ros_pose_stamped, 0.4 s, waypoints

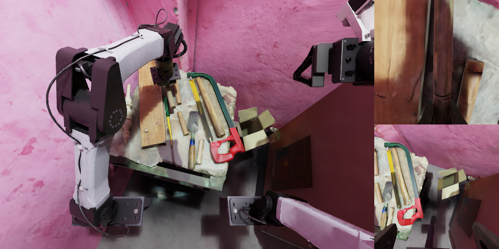R 275 -279 315, 47 3 -88, 3 -100 -2, 92. L 467 80 46, 20 6 -98, 26 -97 -1, 20. Camera 54 0 561, 40 -1 -91, 0 -100 1
right_pose: {position: {x: 0.2754, y: -0.2794, z: 0.3152}, orientation: {x: -0.971, y: -0.013, z: -0.240, w: 0.011}}
right_gripper: {position: 0.0922}
left_pose: {position: {x: 0.4670, y: 0.0799, z: 0.0456}, orientation: {x: -0.986, y: -0.129, z: -0.104, w: 0.017}}
left_gripper: {position: 0.0197}

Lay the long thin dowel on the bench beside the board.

right_pose: {position: {x: 0.2754, y: -0.2793, z: 0.3153}, orientation: {x: -0.971, y: -0.013, z: -0.240, w: 0.011}}
left_pose: {position: {x: 0.4730, y: 0.0817, z: 0.0535}, orientation: {x: -0.983, y: -0.139, z: -0.120, w: 0.018}}
left_gripper: {position: 0.0000}
